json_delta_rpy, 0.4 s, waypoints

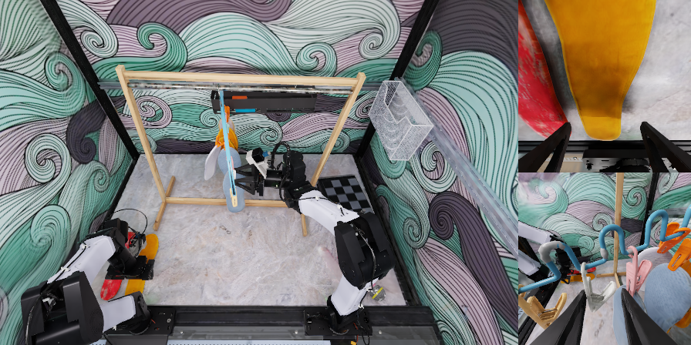R 354 9 299, 11 99 -2, 99 -11 -5, 43. L 131 357 31, -7 1 -100, -1 -100 -1, 91. Camera -129 -61 880, 65 0 -76, 0 -100 0

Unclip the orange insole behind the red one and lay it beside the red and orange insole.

{"right": {"position": {"x": 4.8, "y": -1.8, "z": 3.3}, "rotation": {"roll": 0.5, "pitch": -1.2, "yaw": 0.0}, "grip": 0.47}, "left": {"position": {"x": 28.9, "y": -36.4, "z": 35.7}, "rotation": {"roll": -0.2, "pitch": -12.3, "yaw": -0.2}, "grip": 1.00}}
